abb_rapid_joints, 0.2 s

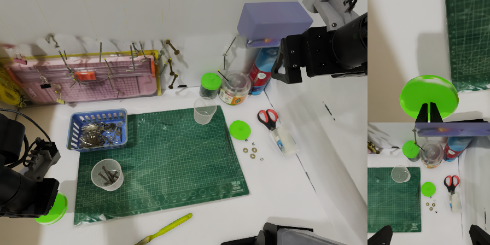R joints -14 77 99 -83 -5 -13, 280 -280 310, 48 -2 -88, 0 -100 2, 92. L joints 3 70 43 -64 1 13, 169 242 65, -3 0 -100, -17 -99 0, 5. Camera 50 -14 558, 50 -14 -85, -16 -98 6
T_ROB_R: MoveAbsJ [-13.8,77.1,99.4,-83.5,-5.2,-12.6], vmax, fine, tool0;
T_ROB_R: g_MoveTo 92.0;
T_ROB_L: MoveAbsJ [2.6,70.3,43.1,-63.8,0.6,12.6], vmax, fine, tool0;
T_ROB_L: g_MoveTo 4.7;

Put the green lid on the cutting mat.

T_ROB_L: MoveAbsJ [5.0,71.0,38.6,-57.2,0.9,15.6], vmax, fine, tool0;
T_ROB_L: g_MoveTo 0.0;
